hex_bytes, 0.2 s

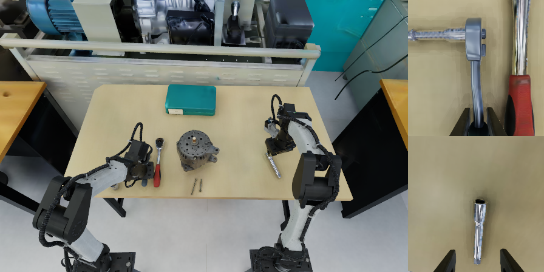R 307 868 502, -3 100 7, 95 1 32, 45. L -227 925 436, 8 93 37, 100 -9 0, 17. Camera 948, 1 83 56, 100 -1 0

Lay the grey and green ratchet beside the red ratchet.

7FC80280A8107F58118387F6800808800800800FFF
